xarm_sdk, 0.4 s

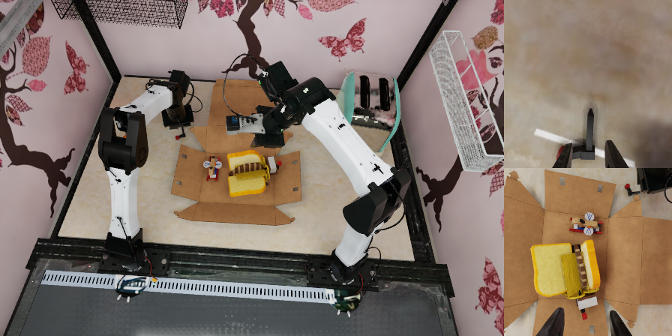R 278 -26 268, 14 46 -87, 96 17 24, 37. L 483 249 38, 24 8 -97, 30 -95 -1, 27. Camera -184 -35 915, 50 1 -87, 6 -100 2
right.set_servo_cartesian([277.5, -26.2, 268.2, 164.6, -24.9, 106.4])
right.set_gripper_position(344)
left.set_servo_cartesian([483.0, 249.3, 38.2, -179.6, -14.6, 17.6])
left.set_gripper_position(249)

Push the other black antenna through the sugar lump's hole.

right.set_servo_cartesian([279.4, -24.5, 268.3, 164.5, -25.0, 106.2])
right.set_gripper_position(347)
left.set_servo_cartesian([492.3, 251.0, 24.6, -180.1, -15.6, 17.5])
left.set_gripper_position(252)
